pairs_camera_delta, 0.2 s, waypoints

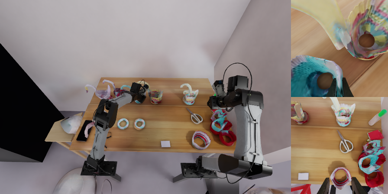R 376 39 678, -2 15 99, 100 -1 2, 36. L -17 1 1037, 40 5 91, 75 56 -36, 10. Camera 881, 1 -63 -78

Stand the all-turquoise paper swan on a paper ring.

R: position x=+0 y=+0 z=+0 rotation rx=+0.1 ry=+0.0 rz=-0.1 grip=+1 | L: position x=-2 y=-10 z=-19 rotation rx=+1.0 ry=+0.6 rz=-0.5 grip=-2
